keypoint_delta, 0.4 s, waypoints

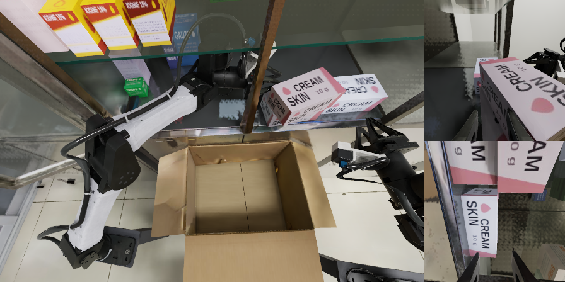R 371 405 219, -9 6 99, -1 -100 6, 35. L 154 354 345, 100 8 -5, -5 -2 -100, 30. Camera 600, -6 90 42, 100 7 0

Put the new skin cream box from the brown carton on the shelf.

R410475496431545486430430482 L500500499501500505501500496
